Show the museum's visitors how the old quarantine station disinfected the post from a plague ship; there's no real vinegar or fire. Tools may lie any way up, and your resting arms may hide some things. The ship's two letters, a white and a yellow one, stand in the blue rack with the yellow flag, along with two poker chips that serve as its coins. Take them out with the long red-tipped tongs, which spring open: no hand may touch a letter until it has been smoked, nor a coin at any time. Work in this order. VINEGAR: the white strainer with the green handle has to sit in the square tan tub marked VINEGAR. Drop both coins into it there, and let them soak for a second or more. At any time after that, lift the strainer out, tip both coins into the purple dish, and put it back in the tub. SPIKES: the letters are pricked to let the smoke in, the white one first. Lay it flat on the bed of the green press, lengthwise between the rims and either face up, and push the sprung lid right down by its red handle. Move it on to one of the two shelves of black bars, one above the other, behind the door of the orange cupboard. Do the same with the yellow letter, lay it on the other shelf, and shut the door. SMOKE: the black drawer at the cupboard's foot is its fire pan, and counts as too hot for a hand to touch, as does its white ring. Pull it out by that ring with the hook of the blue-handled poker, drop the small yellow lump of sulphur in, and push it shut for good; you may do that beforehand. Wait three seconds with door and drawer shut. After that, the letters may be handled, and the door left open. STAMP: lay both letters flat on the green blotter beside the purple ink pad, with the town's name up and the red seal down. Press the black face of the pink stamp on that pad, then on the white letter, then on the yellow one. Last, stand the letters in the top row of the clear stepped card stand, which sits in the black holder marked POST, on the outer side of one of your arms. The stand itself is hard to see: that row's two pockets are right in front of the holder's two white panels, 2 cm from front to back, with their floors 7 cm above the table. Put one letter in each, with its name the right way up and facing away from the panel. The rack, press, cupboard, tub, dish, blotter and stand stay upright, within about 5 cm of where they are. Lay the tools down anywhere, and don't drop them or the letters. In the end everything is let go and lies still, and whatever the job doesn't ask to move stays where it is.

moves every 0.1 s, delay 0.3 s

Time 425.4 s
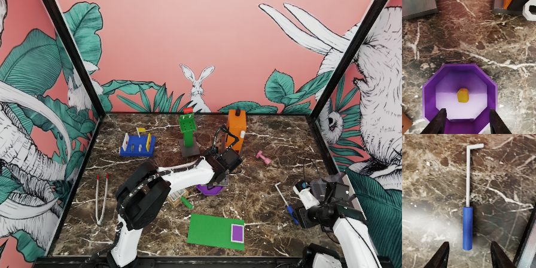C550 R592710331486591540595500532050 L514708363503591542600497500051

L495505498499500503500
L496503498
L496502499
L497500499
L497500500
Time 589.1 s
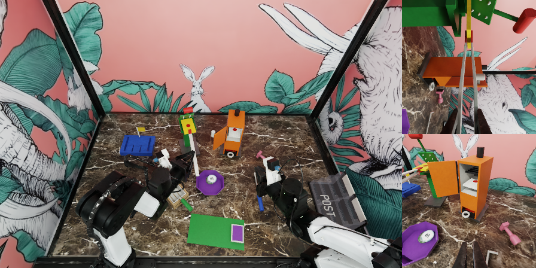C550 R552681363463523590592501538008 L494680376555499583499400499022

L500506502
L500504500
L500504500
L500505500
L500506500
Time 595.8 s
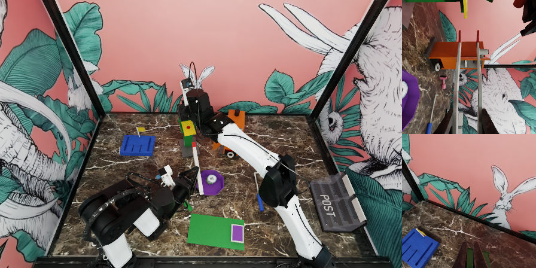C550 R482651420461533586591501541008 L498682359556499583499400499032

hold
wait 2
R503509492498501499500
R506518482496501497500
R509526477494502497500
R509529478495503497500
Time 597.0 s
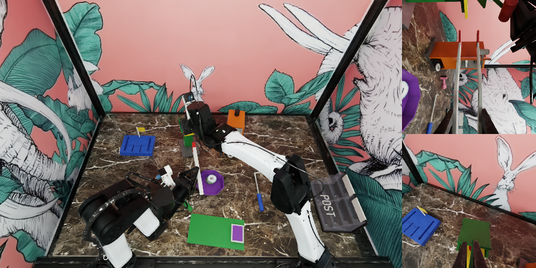C550 R485663409463544582591500542008 L498683359556499583500400500032

R503519496
R502515498501501501500
R501512499
R501508500501501501500
R501507500
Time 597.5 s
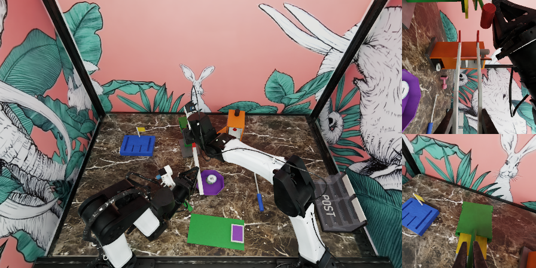C550 R487673405464547581591500541008 L498683359556500583500400500032

R501507500500501501500
R501507499
R501508499
R501509498
R501509498
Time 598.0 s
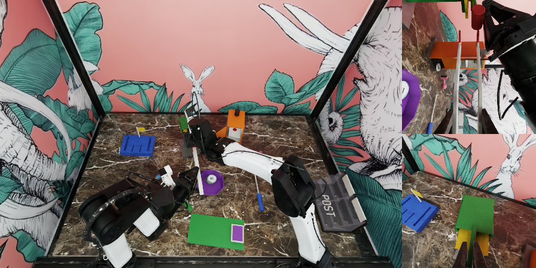C550 R487676405464547581591500541008 L498683359556500583500400500032

R501509499
R501509499
R501509499498500498500
R501509499498500498500
R501509499
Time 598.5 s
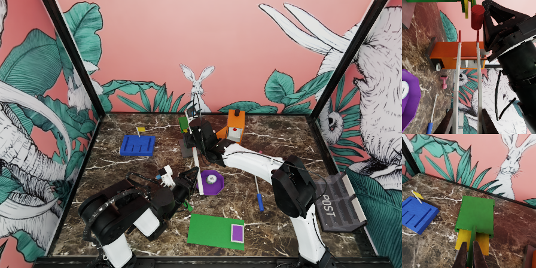C550 R487676405463545581591501541008 L498683359556500583500400500032

R501509499
R501508499
R501509498
R501508499
R501508499
R501508498
R501508499
R501508499
R501507499
R501508499
R501507499
R500496505497500496500
R500485512497499494500
R497471519499499496500
R492460524504499500500
R493459524506499503500
R491455528509499505500
R490451532512498507500
R489452531513498508500
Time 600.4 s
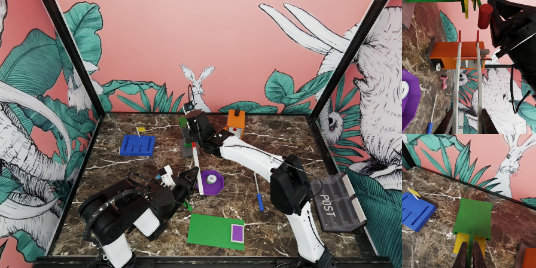C550 R487672408467552579591497541008 L498683359556500583500400500032

R489448531515498509500
R488442531517498511500
R488443529517498512500
R494443509516498511500
R501442490515498511500
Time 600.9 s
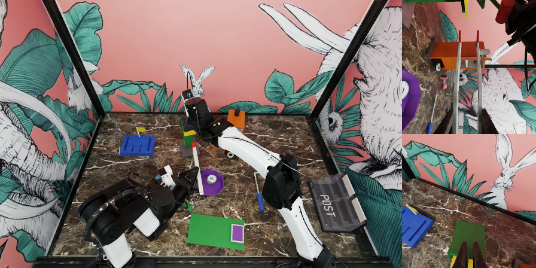C550 R485663416467547582592496540008 L498683359556500583500400500032

R504439479516498511500
R517435478516499512500 L501502506
R511429487518499513500 L501502506
R517431488518499514500 L502505512499499501500
R522435489517499514500 L501509516
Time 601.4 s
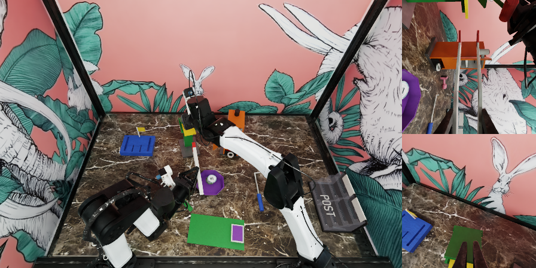C550 R487662416466544583591495540008 L498683359556499583500400500032

R531446485515499513500 L501512519497498502500
R534448485515499513500 L501514517497498503500
R534447488516499514500 L501514515496499503500
R521438495518498515500 L501514511496499503500
R517435494520498516500 L500514512497499503500
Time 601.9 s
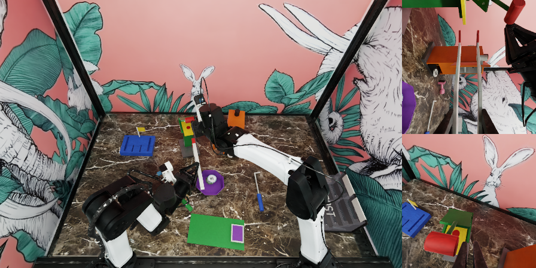C550 R498662406466545583591495540008 L498682364554498584499400499032

R518438491521498516500 L500514512497499503500
R525446486520498515500 L499515515497498503500
R517441493520498515500 L499512512497499503500
R516442494520498515500 L499509511498499502500
R516450491519498514500 L498506510499499502500
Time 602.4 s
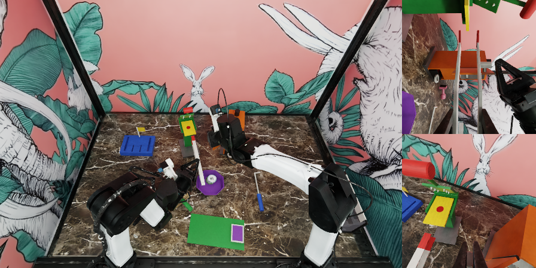C550 R513667398468546583592495539008 L498683370551500586500400500032

R521458485518498513500 L498504511500498501500
R516457490517498512500 L499505509
R514454492518498513500 L499508506
R513452491520498514500 L499509504
R518457486520498513500 L499510503
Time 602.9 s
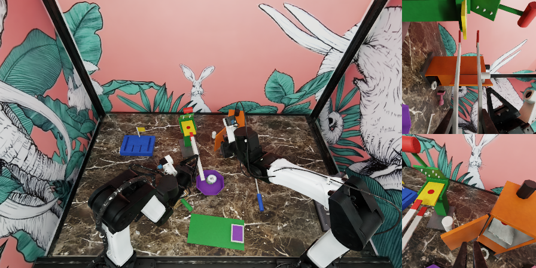C550 R525672389468545584593495537008 L497682373549498587499400499032

R511452492520498513500 L500509503
R510452493520497513500 L500509503
R510455492520497513500 L500507502
R515462486520498512500 L500505501
R508458493520498512500 L501503500
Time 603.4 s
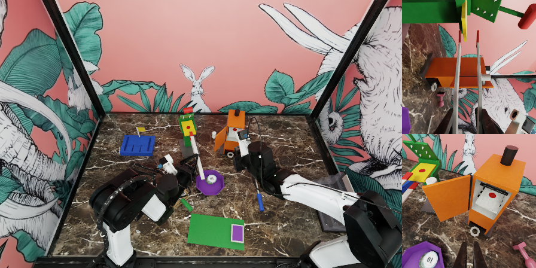C550 R534677381468544584593496537008 L497683374549499587500400499032

R507458494520498512500
R508460493520497513500
R512466488520498512500
R506461493520497512500
R502458497520497511500
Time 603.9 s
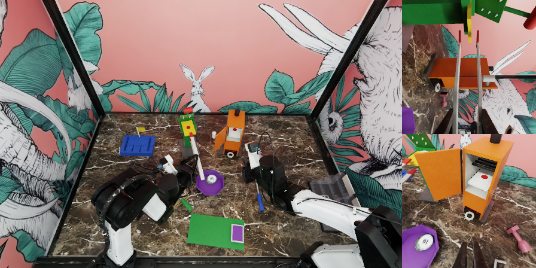C550 R543684373469543585593497536008 L497684374549500587501400500032

R500456500520497511500
R500458500520498511500
R499458502519498511500
R497456505519498511500
R496454507519498511500
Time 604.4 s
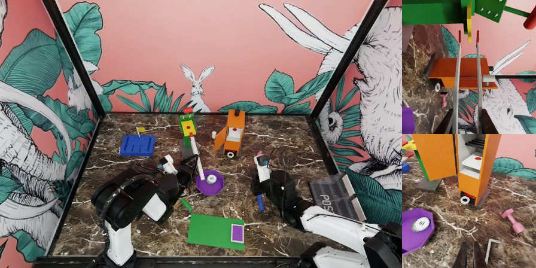C550 R550690364468542585593497536008 L497684374549500587501400500032

R495453507519498510500
R495454507518498510500
R495454507518498510500
R495455508518498510500
R494456509518498510500
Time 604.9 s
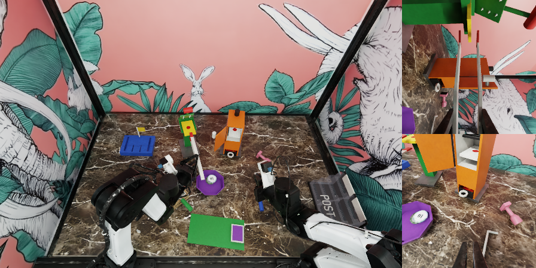C550 R553693361468541585593498536008 L497684374549500587501400500032

R493454511518498510500
R491452512518498510500
R490450513518498510500
R490450513518497510500
R490451513518497509500
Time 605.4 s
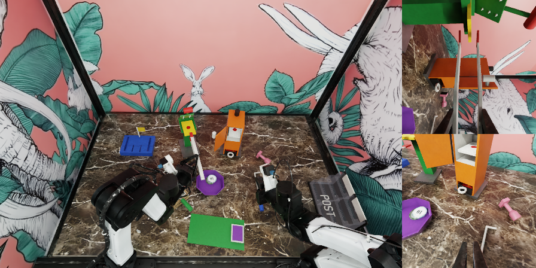C550 R554695359468541586593498535008 L497684374549500587501400500032

R491451513518498509500
R491454512517498509500
R492459511515499508500
R494466510512499506500
R496472508509500505500
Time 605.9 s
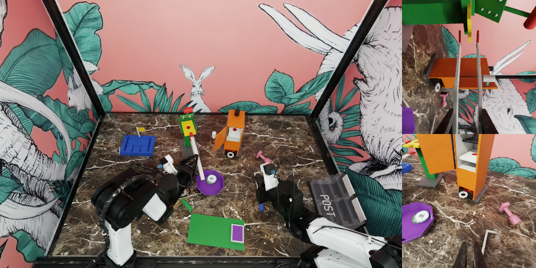C550 R553691360466536587593499537008 L497684374549500587501400500032

R497479506507500504500
R498488503504500502500
R499496502
hold
hold
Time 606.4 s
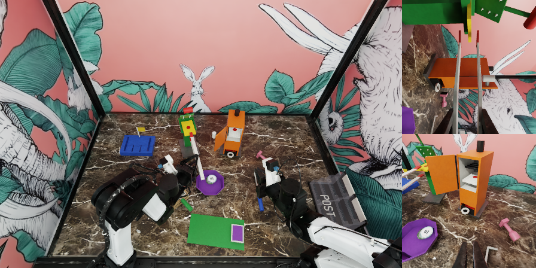C550 R552682362464525590593500537008 L497684374549500587501400500032

R500503500
R501503500
R501503500
R501503500
R500503499
R500503499
R500503499
R500503499
R500503499
R500502500
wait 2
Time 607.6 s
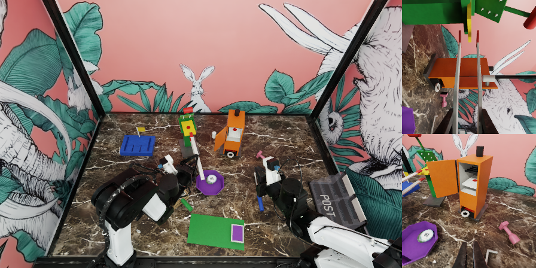C550 R552682363464524590593500537008 L497684374549500587501400500032

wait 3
L500500503
L500500506500501500500
L500500506
L498500508
L497500508499500500500
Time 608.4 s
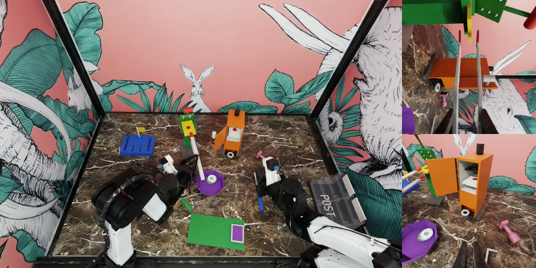C550 R552682362464525590593500537008 L497684375549500587501400500032

L497500509
L497500507
L498501505
L499502502
hold
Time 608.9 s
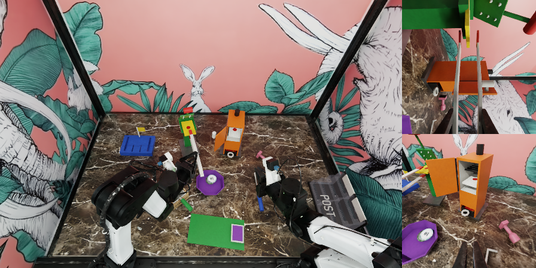C550 R552682363464525590593500537008 L496684378548500588501400499032

hold
hold
L500501501500500500477
L500501501500500500477
L500500501500500499487
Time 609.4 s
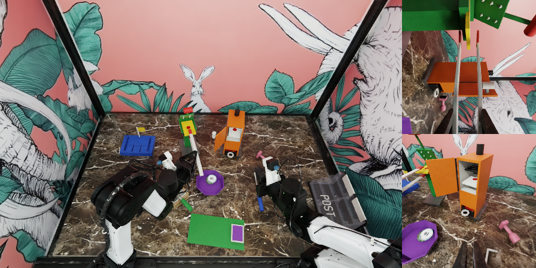C550 R552682363464525590593500537008 L496684378549500587501400500032

L500500500500500499488
L500500500500500500488
hold
hold
hold
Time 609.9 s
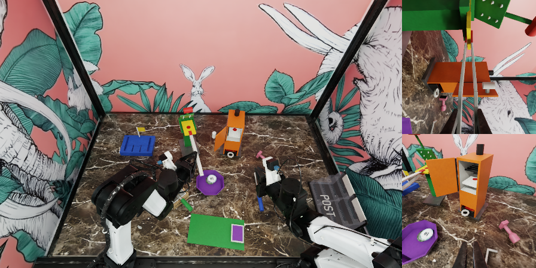C550 R552682363464525590593500537008 L496684379549500587501400500022

hold
L498491497501498499490
L497483495502497498490
L499483480502497498490
L501485466502497498490
L502491467
L502497467500498500490
L502498467499498500490
L500497471
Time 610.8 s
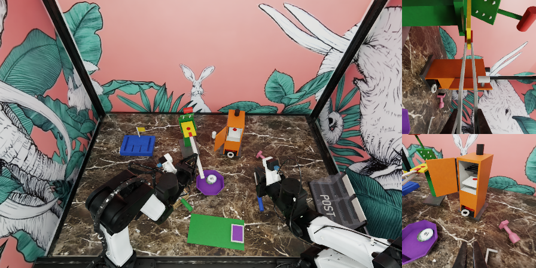C550 R552682363464525590593500537008 L497682373549500587500400500022

L506479476500500499490
L507464483500500500490
L510443484501502499490
L514434485501505500490
L521442485499508502490
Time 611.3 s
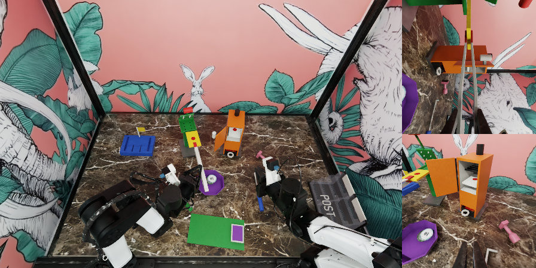C550 R552682363464525590593500537008 L501681362551502586502400502022

L526455482497511504490
L535480479496514506490
L540495477496516506490
L539501478497516505490
L537511478499515503490
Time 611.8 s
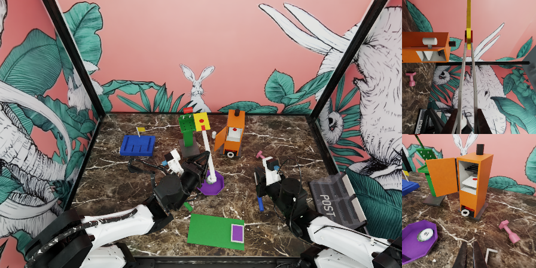C550 R552682363464525590593500537008 L509650355559493581494400496022

L534516479500514500490
L525512483501511498490
L517516485502509496490
L510520486503507495490
L510529485503507496490
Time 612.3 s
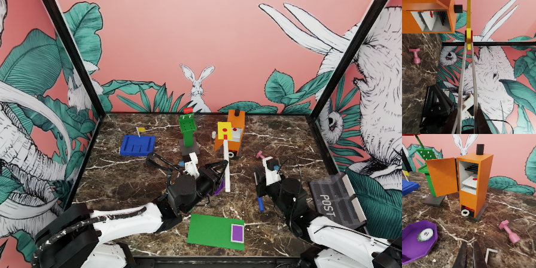C550 R552682363464525590593500537008 L524658349573502569501400502022

L508519486503506496490
L506510492504505495490
L504501497504504494490
L503506500503503495490
L502509499502503497490
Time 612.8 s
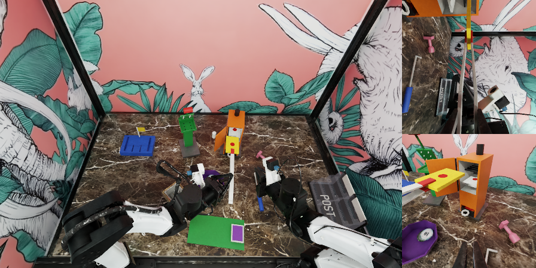C550 R552682363464525590593500537008 L528672346577504564503400503022

L499502503503501497490
L498495506503500497490
L497490507503500497490
L499489508503500497490
L501489508503500497490
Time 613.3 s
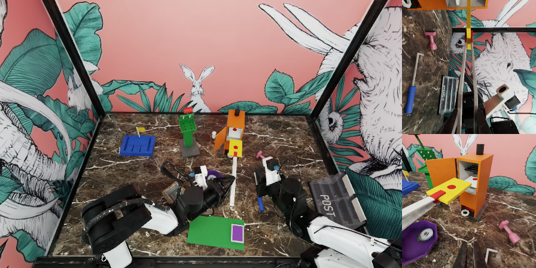C550 R552682363464525590593500537008 L529677347579504562502400503022

L502489508503500497490
L502489508503500497490
L502489505503500497490
L502489503503501498490
L502489500503501498490
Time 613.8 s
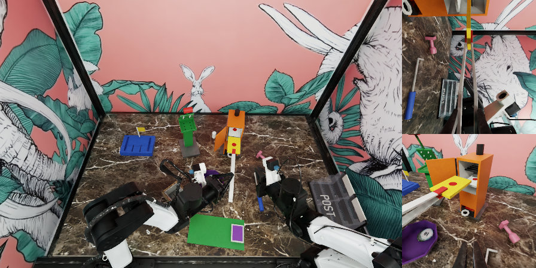C550 R552682363464525590593500537008 L529677350578503562502400503022

L501489500503501498490
L501490500503500498490
L501490500503500498490
L501490500503500498490
L501491500503500498490
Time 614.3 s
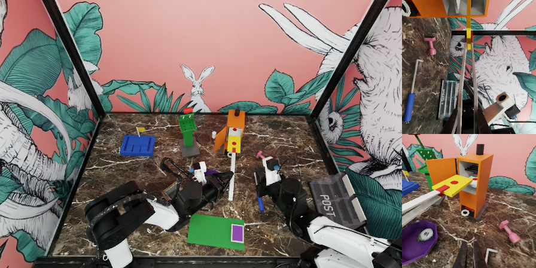C550 R552682363464525590593500537008 L529677351578503562502400503022

L500492500503500498490
L500493500
L500495500
L500497500
hold
hold
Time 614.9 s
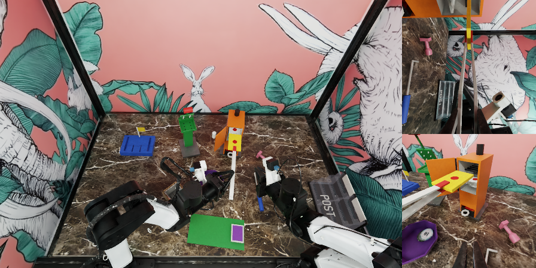C550 R552682363464525590593500537008 L529675351578500562500400500022

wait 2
L500500504499500500490
L500499508499501500490
L500499511498501499490
L500503508
L501508505497501501490
L502511505496501502490
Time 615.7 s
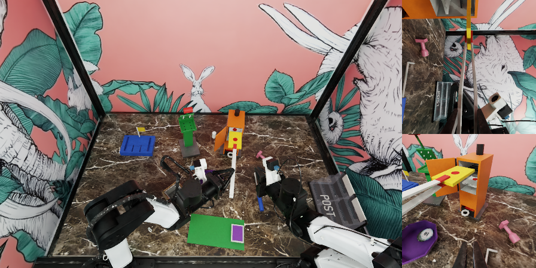C550 R552682363464525590593500537008 L529673353578498562498400499022

L502511508496501502490
L502512510496500502490
L502515507496500503490
L501516505495500503490
L500515505496499503490
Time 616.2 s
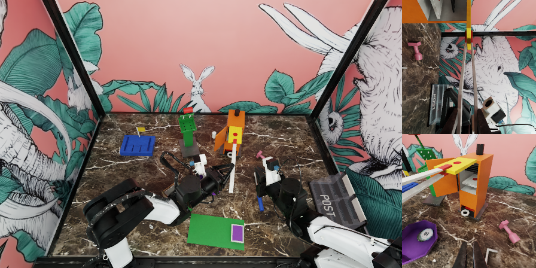C550 R552682363464525590593500537008 L529670356579495562496400497022

L500515505496499503490
L500515505495499503490
L500515505495499503490
L499514505496499503490
L499513504496499503490
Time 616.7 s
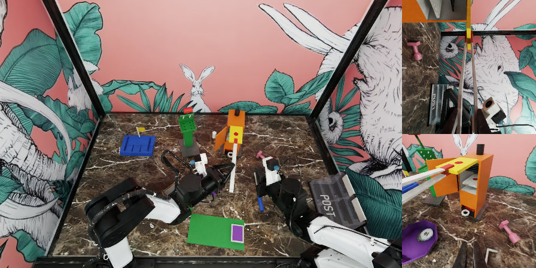C550 R552682363464525590593500537008 L530670356579495561496400497022

L498511503496499502490
L498508503497498502490
L498505502
L498503502
L498501502
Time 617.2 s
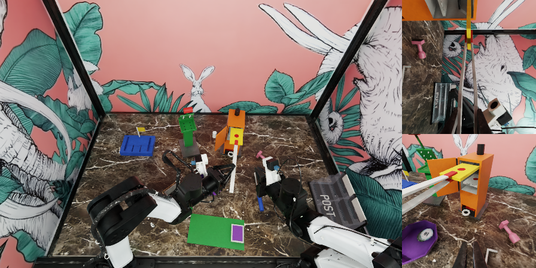C550 R552682363464525590593500537008 L530673356580499560498400500022

L498500502
L499499501
L501495497
L501495497
L501495497
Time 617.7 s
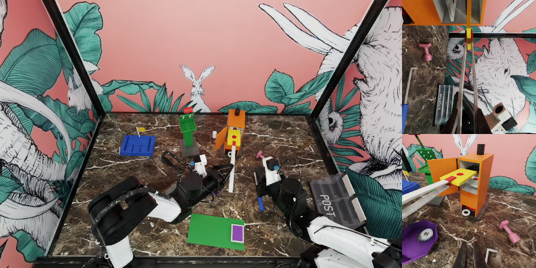C550 R552682363464525590593500537008 L529675358578502562500400502022

L501495497
L501495497
L501495498
L500495498
L500495499
L500495499
L500496499
L502493505
L504491511502502499490
L506489517502502499490
L508490521502502500490
L508501523
L508503525500503502490
L508505526500503501490
L507507524500503501490
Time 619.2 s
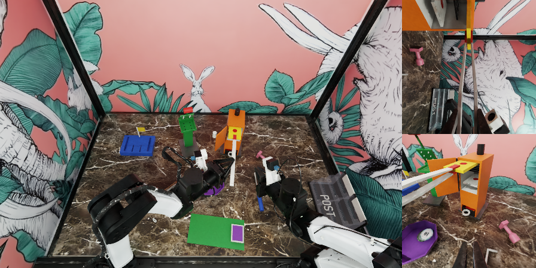C550 R552682363464525590593500537008 L530671364578498563498400500022

L507507516500503501490
L506507513500503502490
L505507511500503502490
L505508512500503502490
L505508513
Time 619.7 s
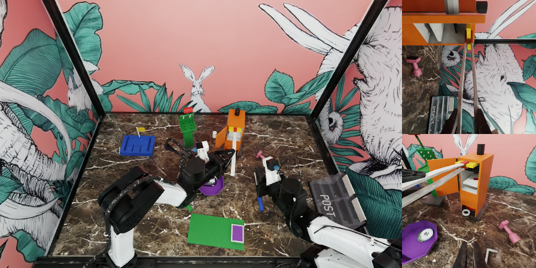C550 R552682363464525590593500537008 L531671372577497563497400499022

L504507512
L503510511
L502512510
L502514510
L501513509
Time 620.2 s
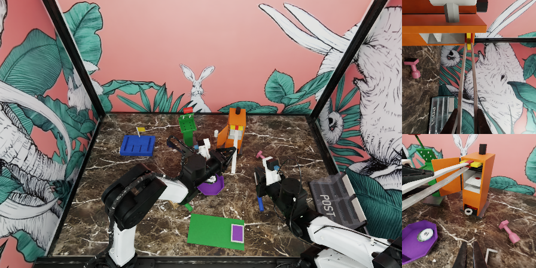C550 R552682363464525590593500537008 L533671374579497562497400498022

L500513508
L500512507497500502490
L500512507497500502490
L500512507497500502490
L500512507497500502490
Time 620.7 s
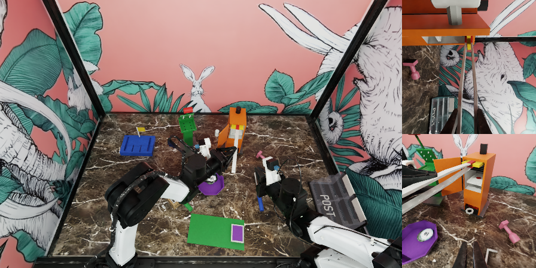C550 R552682363464525590593500537008 L533672375579496561497400497022

L499512506497500502490
L499510504497499502490
L500506500
L500502499
hold
hold
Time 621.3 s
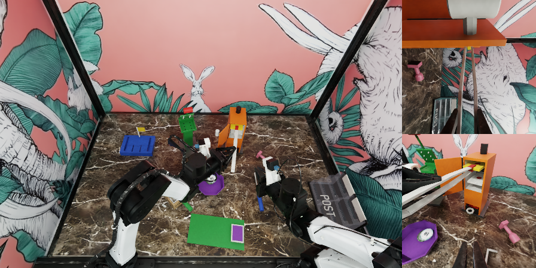C550 R552682363464525590593500537008 L533675377579498561498400499022

hold
hold
hold
hold
hold
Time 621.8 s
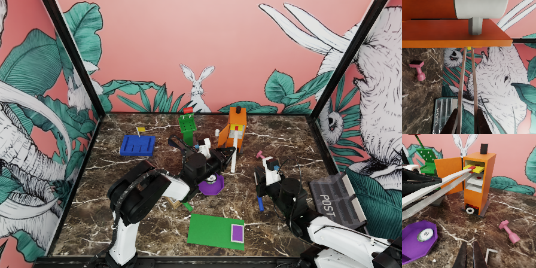C550 R552682363464525590593500537008 L533675377579499561499400500022

hold
hold
L502498501499498500490
L504498502497495501490
L505495503497495501490
L505490505498495500490
